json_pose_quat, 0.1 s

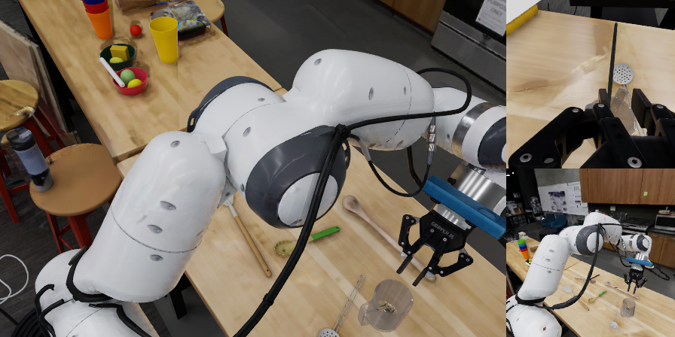R 457 -227 193, -72 2 -70, 2 100 0, 31. Camera -12 -292 919, 46 47 -75, 71 -71 0
{"arm": {"position": [0.457, -0.227, 0.193], "rotation": [0.388, -0.010, -0.922, -0.006], "gripper": 0.031}}

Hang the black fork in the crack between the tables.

{"arm": {"position": [0.449, -0.225, 0.190], "rotation": [0.386, -0.005, -0.922, 0.000], "gripper": 0.032}}
